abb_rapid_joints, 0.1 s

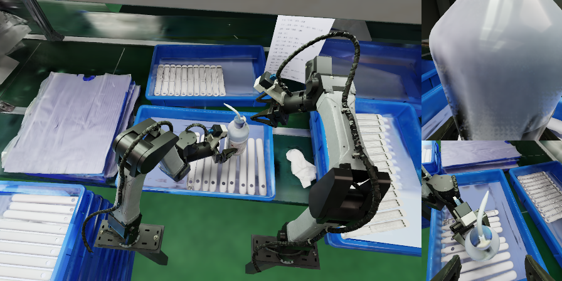R joints 0 93 94 -71 -52 -68, 341 -118 319, 22 79 -58, 97 -23 6, 68. L joints -32 119 35 80 33 1, 334 -63 138, 43 -90 -5, -90 -43 1, 70. Camera -130 -13 874, 53 3 -85, 9 -100 2
T_ROB_R: MoveAbsJ [0.1,93.1,94.4,-70.6,-51.6,-68.5], vmax, fine, tool0;
T_ROB_R: g_MoveTo 68.1;
T_ROB_L: MoveAbsJ [-31.8,118.7,34.9,80.2,32.6,1.3], vmax, fine, tool0;
T_ROB_L: g_MoveTo 70.3;

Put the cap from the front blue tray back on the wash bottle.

T_ROB_R: MoveAbsJ [4.5,95.0,103.2,-81.2,-38.9,-65.7], vmax, fine, tool0;
T_ROB_R: g_MoveTo 67.8;
T_ROB_L: MoveAbsJ [-30.1,118.7,36.4,77.4,34.3,7.5], vmax, fine, tool0;
T_ROB_L: g_MoveTo 30.5;
